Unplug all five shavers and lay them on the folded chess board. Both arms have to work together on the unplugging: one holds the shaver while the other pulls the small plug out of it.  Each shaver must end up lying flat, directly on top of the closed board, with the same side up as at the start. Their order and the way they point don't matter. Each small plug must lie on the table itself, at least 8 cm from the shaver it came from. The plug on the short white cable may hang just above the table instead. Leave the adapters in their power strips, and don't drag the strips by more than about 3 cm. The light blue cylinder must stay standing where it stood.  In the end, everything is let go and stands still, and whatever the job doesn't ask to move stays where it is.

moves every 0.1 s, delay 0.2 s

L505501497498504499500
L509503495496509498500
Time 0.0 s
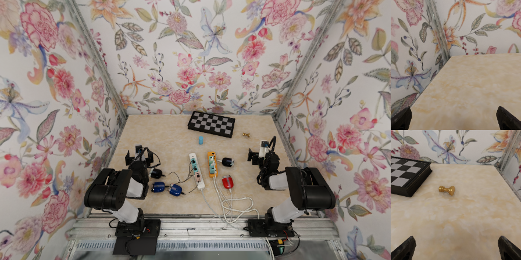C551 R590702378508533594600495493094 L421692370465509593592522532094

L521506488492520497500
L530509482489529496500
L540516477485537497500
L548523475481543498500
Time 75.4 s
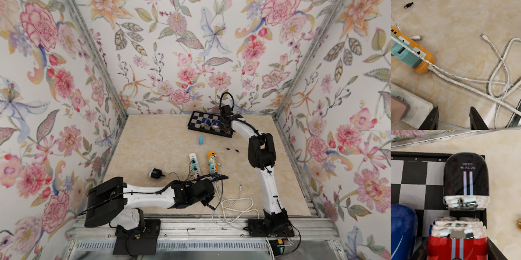C551 R553711428516582555597498475057 L514702321555573541557503418042

R498505499 L427506498497529513516
R498503499 L429509499497529512511
R498501499 L435511501497529511516
L440510503498529509511
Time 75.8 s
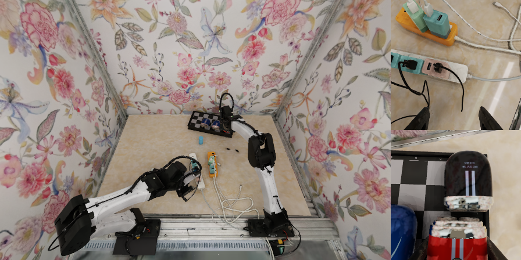C551 R553712428515582555597499476057 L488700328552580531543507410061

L447505507499529506516
L452499513502529504510
L452496518503529503507
L451496520504529502500
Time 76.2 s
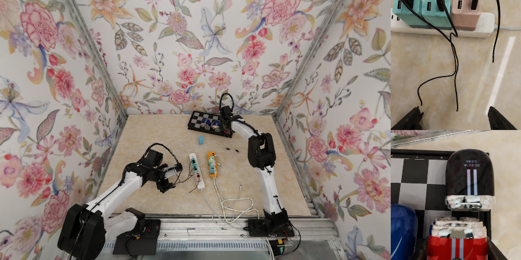C551 R553712428515582555597499476057 L466705335546587519530506405081

L449497522505529502500
L447497523505529502500
L456502519505528502500
L465507516505526501500
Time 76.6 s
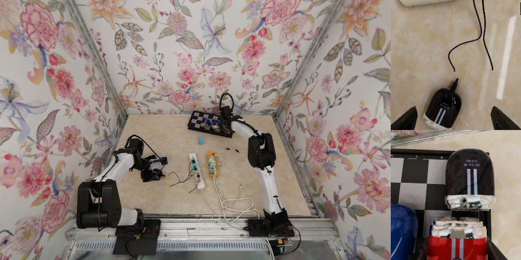C551 R553713428515582555597499476057 L445705346543589513512508401082

L486512503503520500500
L500514496501514499500
L506507493501509499500
L506504493500505499500
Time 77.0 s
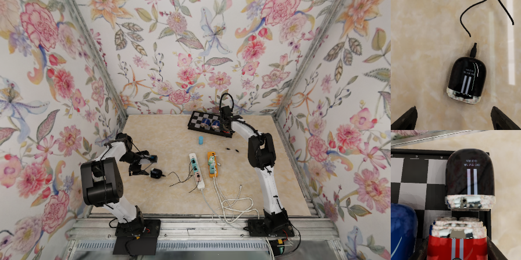C551 R553713428515582555597499476057 L436709352544589508495512401082

L505503494500503499500
L505502494499503499500
L505502493499503499500
L505501493499503499500
